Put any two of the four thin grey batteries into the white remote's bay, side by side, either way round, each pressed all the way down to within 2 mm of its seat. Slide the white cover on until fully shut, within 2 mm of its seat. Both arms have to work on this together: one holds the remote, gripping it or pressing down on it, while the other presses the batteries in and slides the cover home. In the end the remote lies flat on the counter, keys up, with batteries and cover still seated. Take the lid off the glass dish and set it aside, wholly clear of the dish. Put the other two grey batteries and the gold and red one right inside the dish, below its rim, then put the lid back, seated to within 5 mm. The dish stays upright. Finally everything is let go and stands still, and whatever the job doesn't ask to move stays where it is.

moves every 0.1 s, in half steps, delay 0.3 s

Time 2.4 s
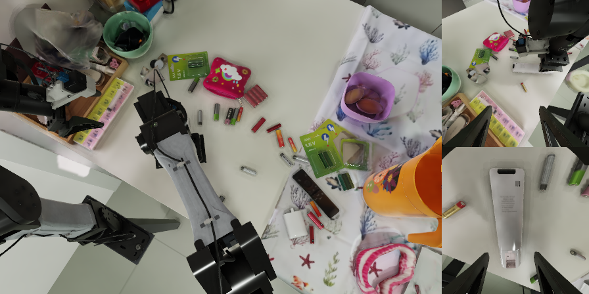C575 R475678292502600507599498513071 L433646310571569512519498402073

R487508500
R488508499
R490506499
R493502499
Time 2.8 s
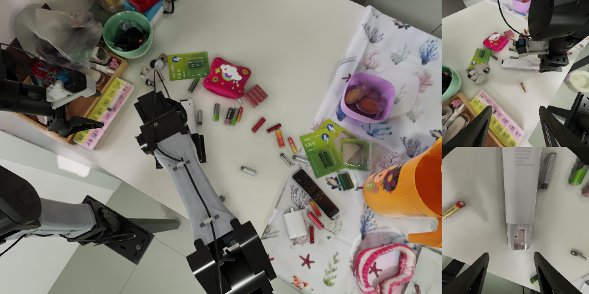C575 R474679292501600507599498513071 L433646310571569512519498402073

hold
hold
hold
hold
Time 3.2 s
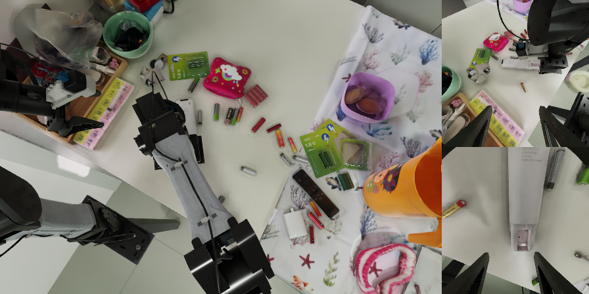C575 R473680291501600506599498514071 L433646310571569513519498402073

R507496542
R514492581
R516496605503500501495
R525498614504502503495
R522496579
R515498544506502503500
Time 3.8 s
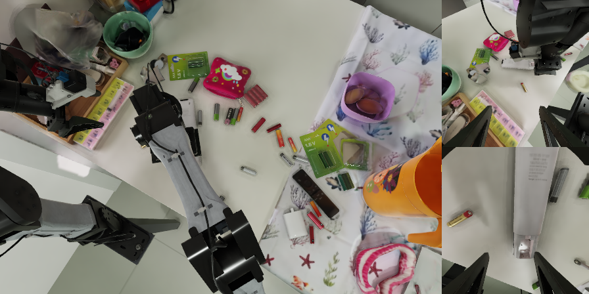C575 R471680298501600505599498516070 L433646310571569513519498402073

R511486517
R510476510
R511480508
R511484508
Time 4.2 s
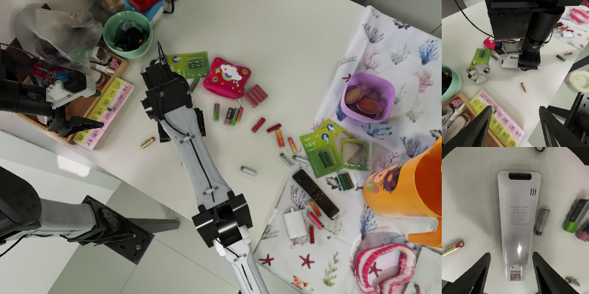C575 R474683309500600506599499515067 L433646310571569513519498402073

R507486505
R505490504
R505494504
R505494504
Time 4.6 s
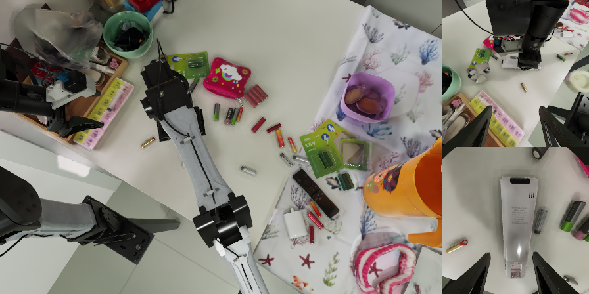C575 R474681309500600507599499515067 L433646310571570512519498402073

R505494504
R502496504
R501496502
R499496503
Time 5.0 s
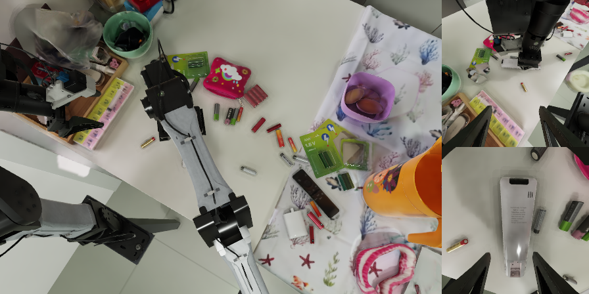C575 R474681310500600507599499515067 L433646310571570512519498402073

R498496501
R498496501
R499496503
R499496503
R498496501
R498496501
R498496501
hold
R503520501497502499500
R506520499500502500500
R512544496
R512548493
R515534478494502497500
R509506486
R502504495
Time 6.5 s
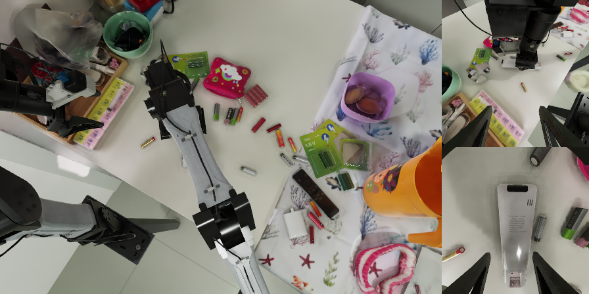C575 R475688310500600507599499514067 L433646310571570513519498402073

R501504493
R502504495
R501504493
R501504493
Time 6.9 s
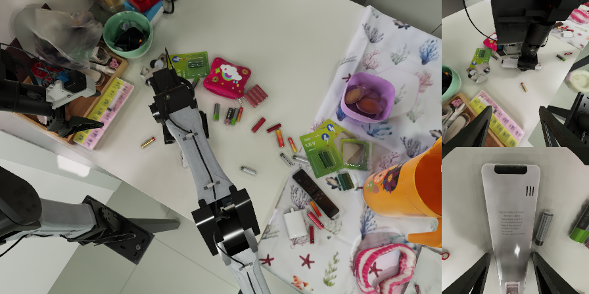C575 R476688309500600507599499514067 L433646310571570513519498402073

R502504492
R503504494
R503504494
R502504495
R502504495
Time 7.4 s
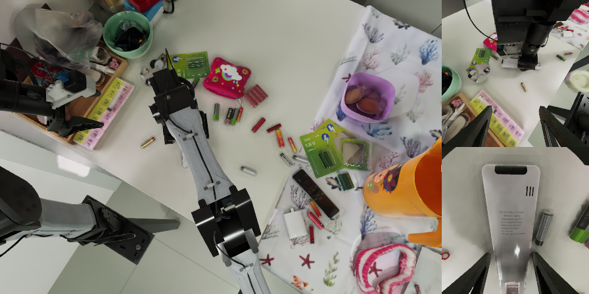C575 R476688309499600507599500514067 L433646310571570513519498402073

R501502497
hold
hold
R499502498500500500460
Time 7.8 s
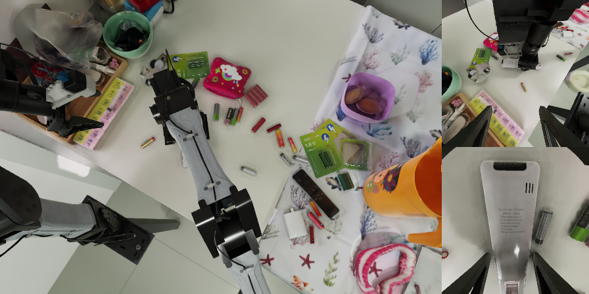C575 R476688309500600507599499514067 L433646310571570513519498402073

R499502498500500500460
R500502500500500500460
R500502500500500500460
R500502500500500500460
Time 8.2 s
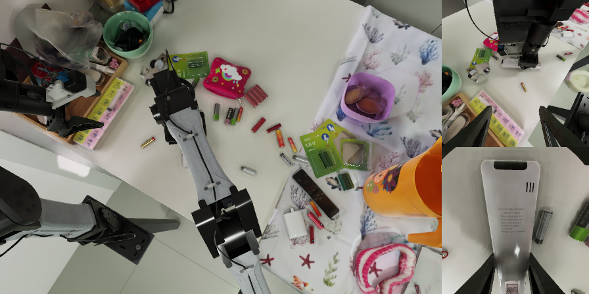C575 R476688309500600507599499514048 L433646310571570513519498402073

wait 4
R498486501
R497470504
R500452500500486500490
R496446502504474503490
R499466494503452501490
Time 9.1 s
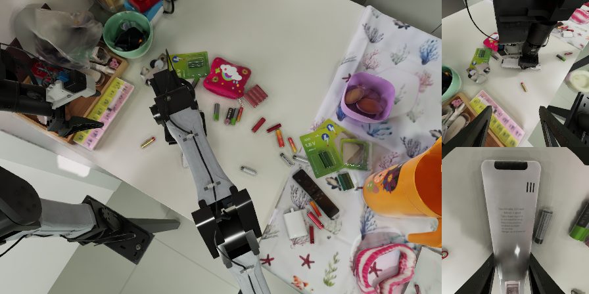C575 R477687307501600504599499514048 L433646310571570513519498402073

R498470488504434503490
R498470480502420504490
R498464483505414504490
R496462484507412508490
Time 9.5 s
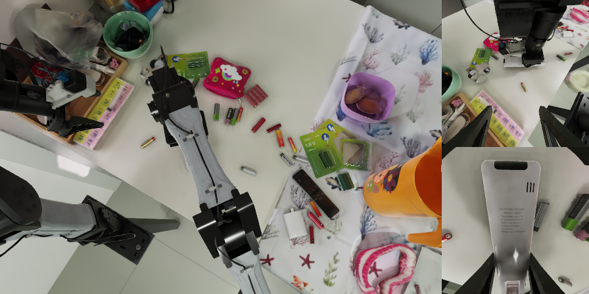C575 R477684306502600503597498526048 L433646310571570513519498402073

R498464483505412509490
R498466480504410507490
R497468481505410509490
R498470483506410511490
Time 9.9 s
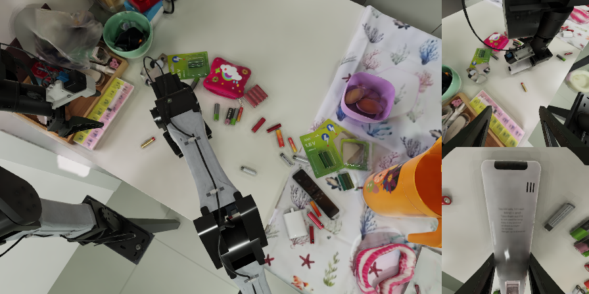C575 R479684300500600500576500565048 L433646310571570513519498402073

R497468481506410511490
R497468481506410511490
R498470483507410512490
R497472486505410513490
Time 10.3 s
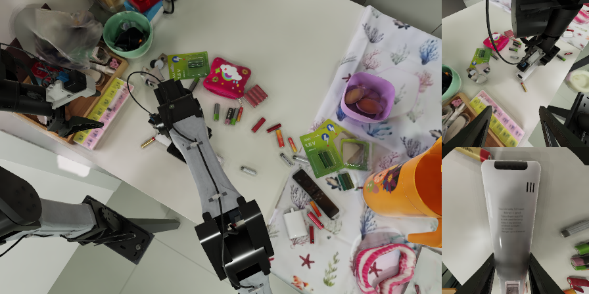C575 R480684296499600498548503588048 L433646310571570513519498402073

R497476486505410513490
R497500490505432513490
R496522493506452511490
R496520497505472509490
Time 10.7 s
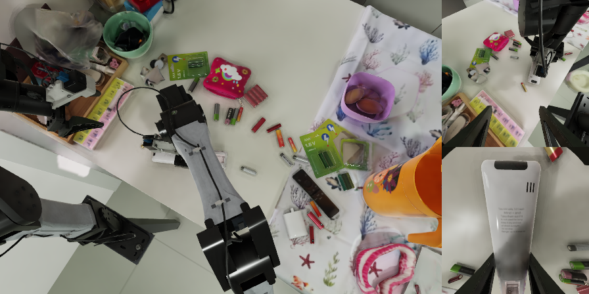C575 R481683291497600495502505600048 L433646310571570513519498402073

R496508500502484508490
R495500503504490507490
R493504504501494506490
R495504503501496506490
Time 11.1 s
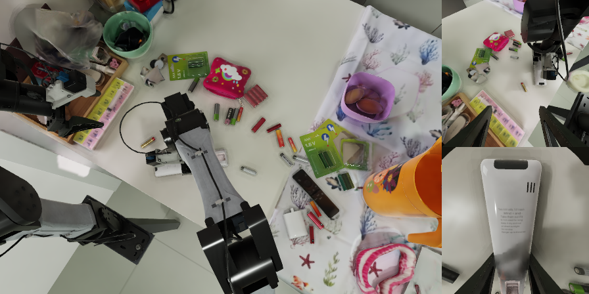C575 R481688289495600495484504599048 L433646310571570513519498402073

R495504503500496504490
R495504503498496505490
R495504503498496505490
R495502503498496505490
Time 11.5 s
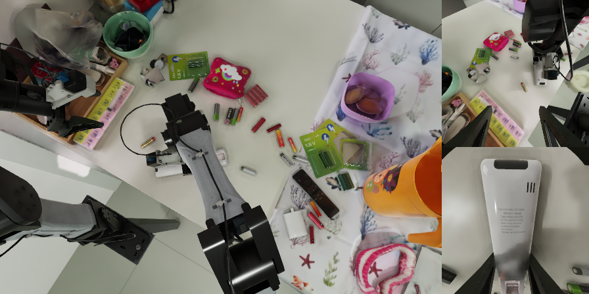C575 R481688289495600497482502598048 L433646310571570513519498402073

R495502503498496505490
R495502503
R495502503
R495502503
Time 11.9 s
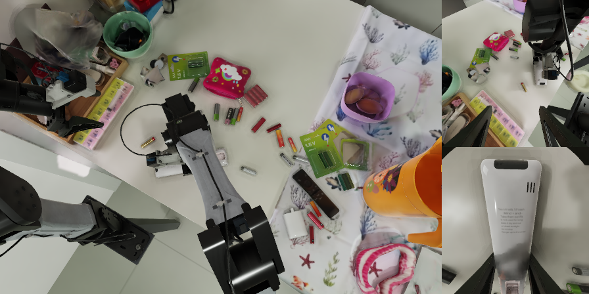C575 R481688289495600497481502598048 L433646310571570513519498402073

R495502503
R495502503
R495502503
R495502503
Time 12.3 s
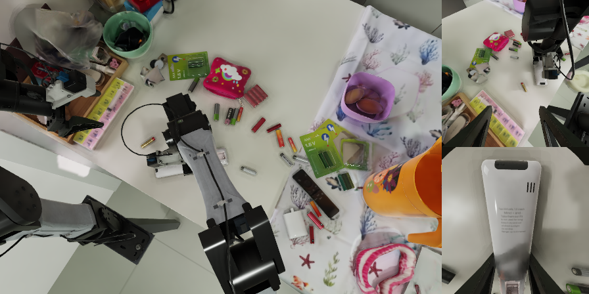C575 R481688290494600496481502598048 L433646310571570513519498402073

R495504503
R496504502
hold
hold
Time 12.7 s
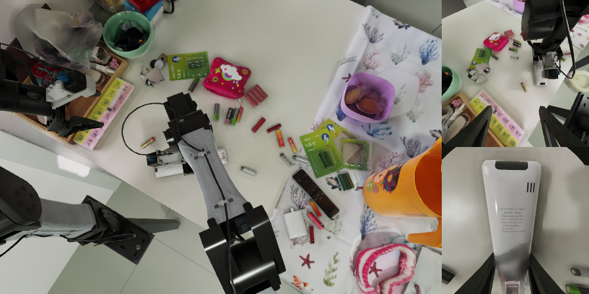C575 R481688290492600496480502598048 L433646310571570513519498402073

hold
R503502496499500498516
R506500494499500498516
R506500494499500498514
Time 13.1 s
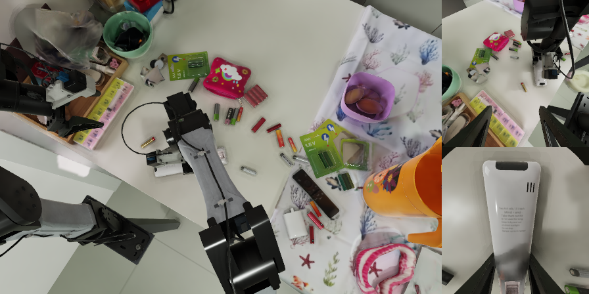C575 R481688290492600496480502598048 L433646310571570513519498402073

R509500495
R508476498
R505452502
R529418503503504496500
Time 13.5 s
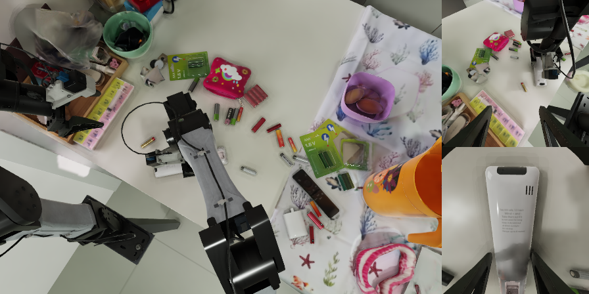C575 R480688290491599496480503598062 L433646310571570513519498402073

R549396503507506496500
R590408506506528494476
R614410518513548495476
R632422522514566492474 L531522477
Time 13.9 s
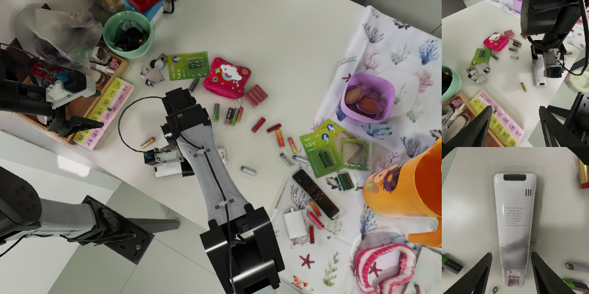C575 R481684289492599492480507598063 L433646310571570513519498402073

R643444507507574487485 L560546456
R645462499501578486493 L589562429494498497500
R645468495499578482500 L599566422489496492500
R648464495499580482500 L599568422485494490500
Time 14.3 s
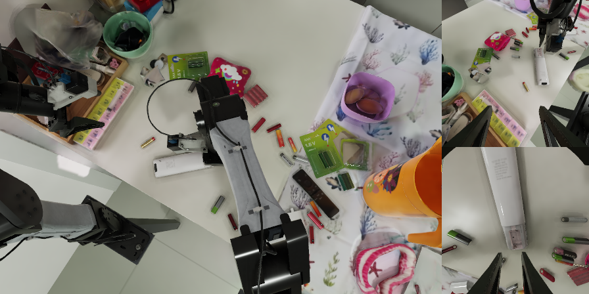C575 R498675292490599496504505600029 L434648309569571515519502402073

R648460495501580481500 L599568422483492489500
R645460495501580481500 L594574422481490490500
R640460499503580480500 L590578422476488490500
R603494501504558482500 L560594438473488492500
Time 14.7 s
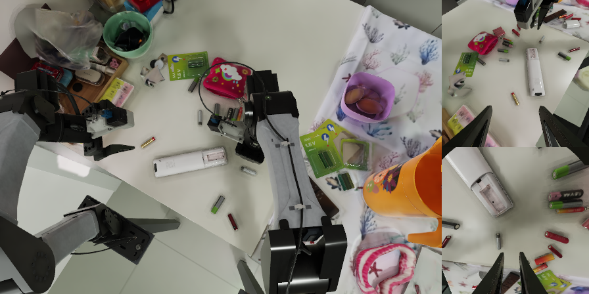C575 R519675295492600496542507590025 L449658299568571516516508402073

R567534502505536484500 L528610455470486496500
R536536492501518488500 L505586468472488499500
R518526474492510489500 L499554469475492500500
R515508478494506489500 L500526479484496500500
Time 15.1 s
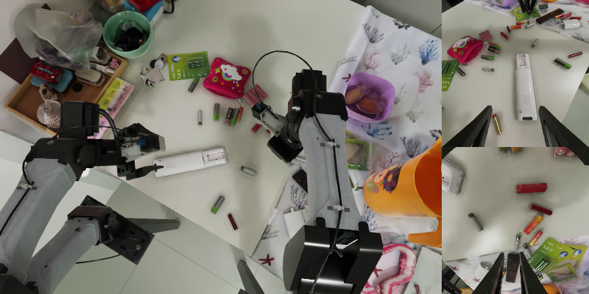C575 R538674296495600499571504570025 L463670291571568518516509402073

R514504483494506489500 L500522484488498499500
R515502481494504489500 L499522482489500501500
R515502481494504489500 L500522479489500501500
R513500482495504491500 L500516484491500500500
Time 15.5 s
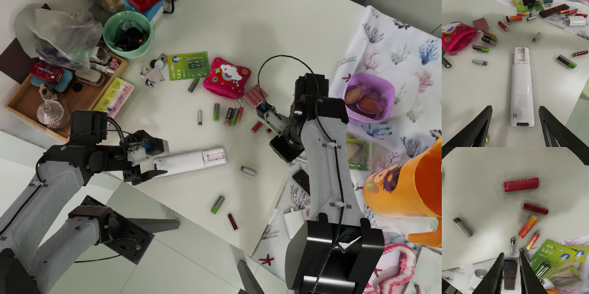C575 R539678297495600500574503567025 L463676290570569516521502402073

R509494491499502494500 L500510491
R504490495 L500506496
R502488499
R500488500
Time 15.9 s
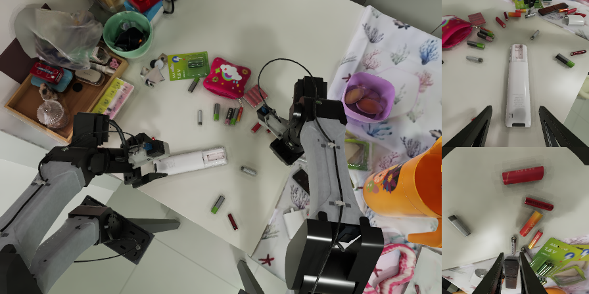C575 R540680295498600498575503566025 L463678288570570514521499402073

R501486502
R499486503
R499488503
R498494501
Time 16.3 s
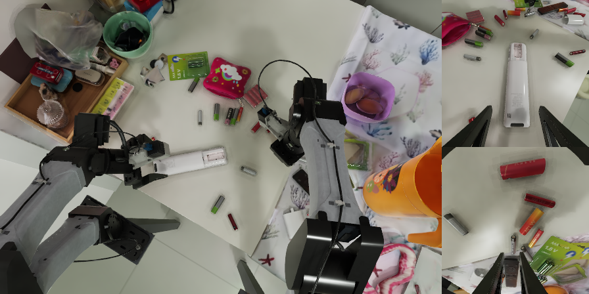C575 R541680294499600497575503566025 L463678287570570513521497402073

hold
hold
hold
hold
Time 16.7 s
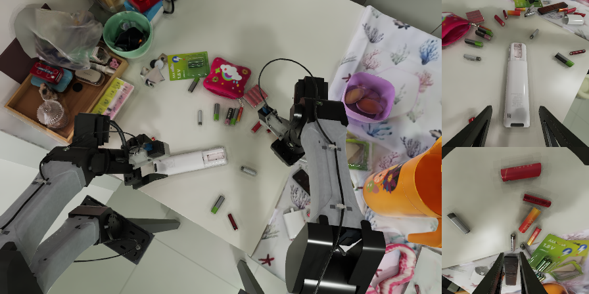C575 R541678294499600498575502566025 L463678287570570513521497402073

R503532496 L498528496
R506564494500502500500 L495556491
R504562495 L495554487
R503544494 L496534488
R504532500 L498514501
R504534500 L499512503
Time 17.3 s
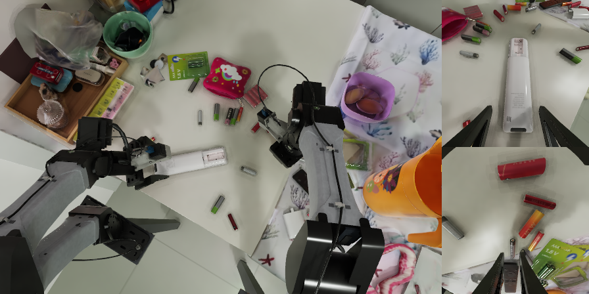C575 R541684294499600499575501566025 L463685286570570512521497402073

R505532497 L498508501
R505528497 L497504499
R504526498
R504524500
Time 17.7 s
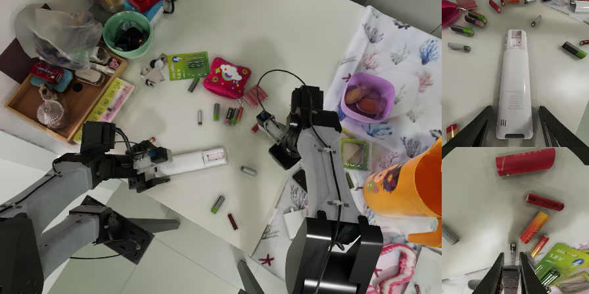C575 R541685294500600500575500566025 L463687286570570513520497402073

R504524500
R504524500
R504524498
R504520498
R504512498
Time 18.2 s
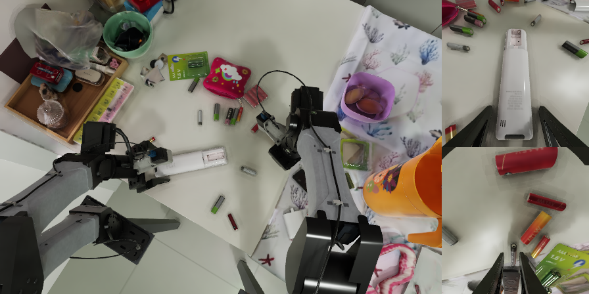C575 R541686294500600500575500566025 L463688286570570513520498402073

R502506499
hold
hold
R500502500500500500475 L500500500500500500460
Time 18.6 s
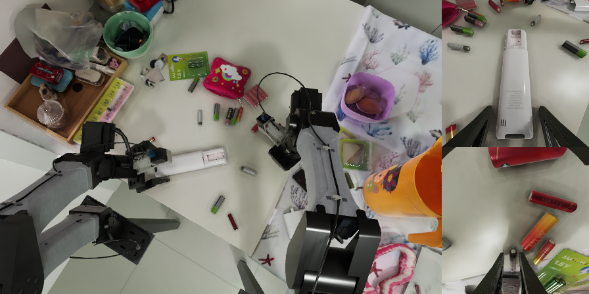C575 R541688293499600498576502565025 L463688286571570513520498402073

R501502502500500500475 L500500500500500500460
R500502500499500498493 L500500500500500500460
R500502500499500498492 L500500500500500500460
R500502500498500501492 L500500500500500500460
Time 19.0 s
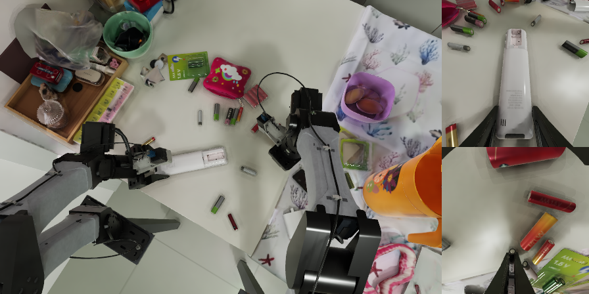C575 R541688294500600499576501565009 L463688286571570513520498402048

L500500500500500500460
hold
hold
R500486504
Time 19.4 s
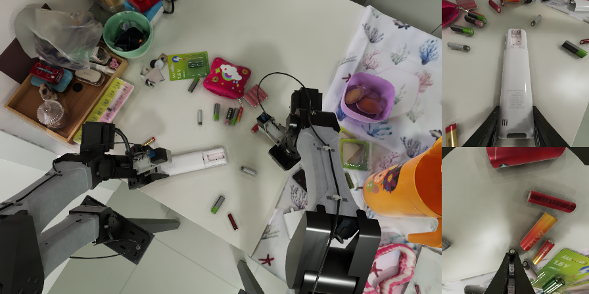C575 R541688294500600499576501565009 L463688286571570513520498402048

R502472508
R502436508
R501398511
R492384515512510498492
R483382518516520496492
R468400513516544496492
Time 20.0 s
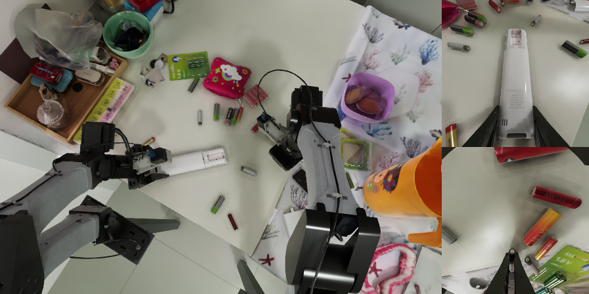C575 R541685292499600493576506565009 L463688286571570513520498402048

R459412517519562494492
R443426517519574494492
R436436512519580494492
R437438509519584494492
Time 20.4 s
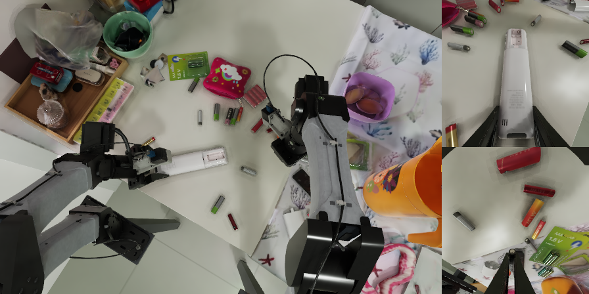C575 R540676292499600492586505551009 L463688286571570513520498402048

R439440505518588495492
R440446503516590496492
R441452500513590495492
R441452500515590494492
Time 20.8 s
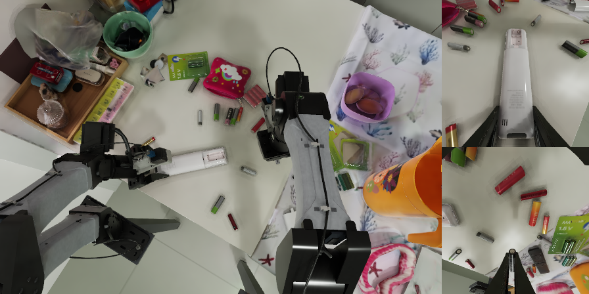C575 R531673293500600495598501520009 L463688286571570513520498402048

R441450500515590494492
R442448502516590496492
R443446504518590495492
R442444506518590495492
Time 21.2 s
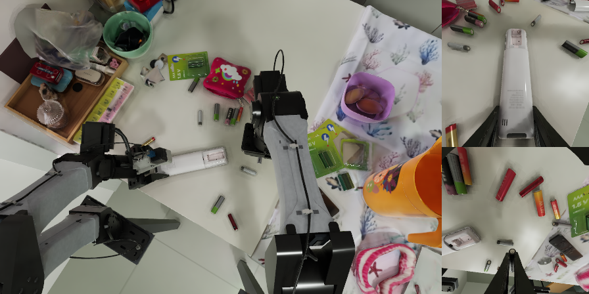C575 R523673293502600495597497477009 L463688286571570513520498402048

R441444509518590495492
R441450509518590495492
R442458506515590494492
R446470504513590495492
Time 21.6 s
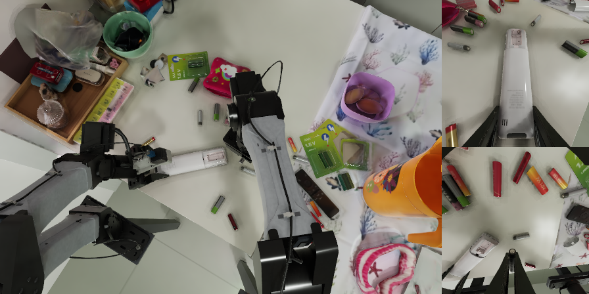C575 R513670293504600496576494435009 L463688286571570513520498402048

R448478505511590494492
R459514504509570495492
R467544506510550497492
R480538502507530496492
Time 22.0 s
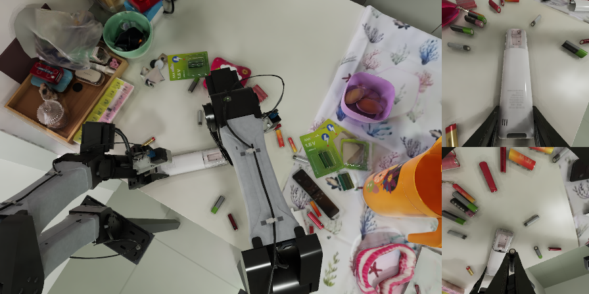C575 R505667293505600497546495411009 L463688286571570513520498402048

R493522488499516494492
R495500491502506495492
R494492494504502495492
R494492494
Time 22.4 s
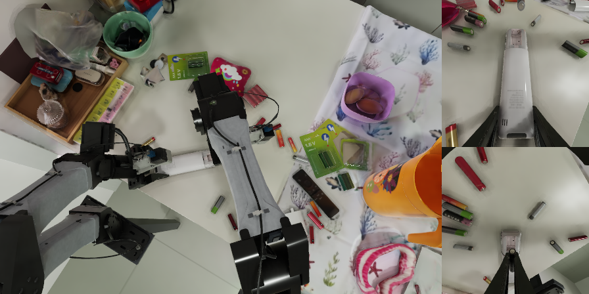C575 R501674294506600497521496402009 L463688286571570513520498402048

R493492495
R494488497
R497486499
R500486500
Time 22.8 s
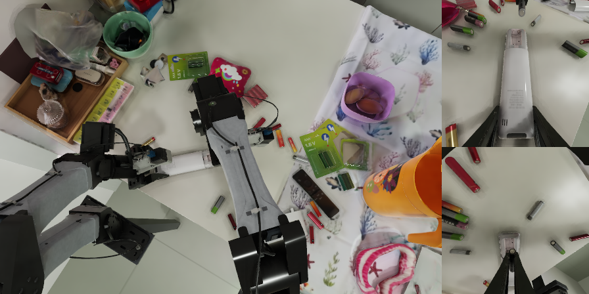C575 R501675293507600497519496402009 L463688286571570513520498402048

R501484502
R499482503
R499486503
R498492501
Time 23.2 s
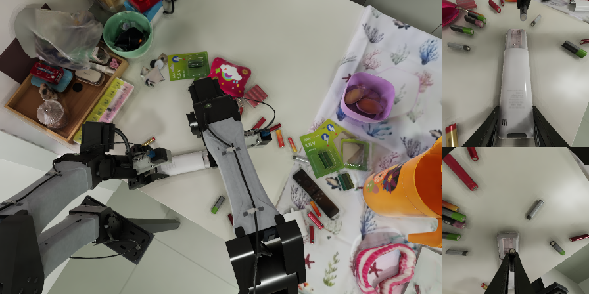C575 R501675293509600497520496402009 L463688286571570513520498402048

hold
hold
hold
R499514498502500487492
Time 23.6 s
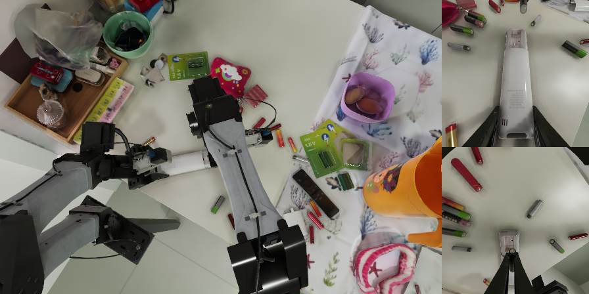C575 R501673293508600499520498402009 L463688286571570513520498402048

R497526499505498475492
R498536496506500465492
R504544498507502458492
R513550500503504467492
R518556499498504479492
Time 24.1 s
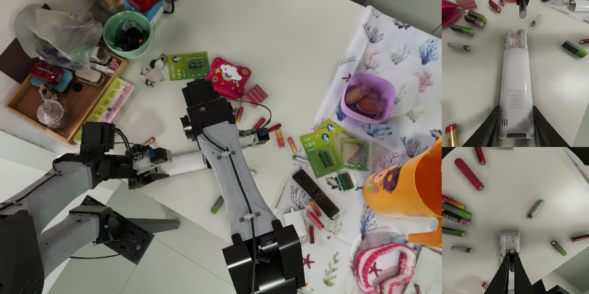C575 R499674293514599502521499402009 L463688286571570513520498402048

R521556500492504486492
R516552500493504490492
R513544500492502493492
R512540498492502493492
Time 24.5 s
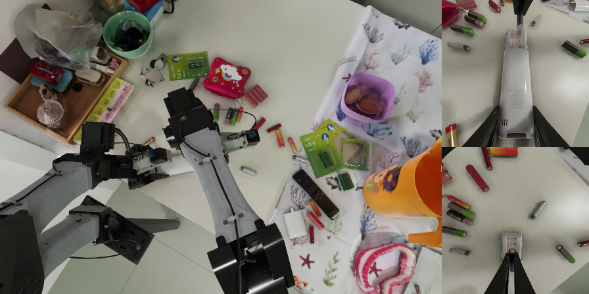C575 R499677293526596508522502402009 L463688286571570513520498402048

R513538495490502494492
R513538495490502494492
R512538496490502494492
R512538496490502494492
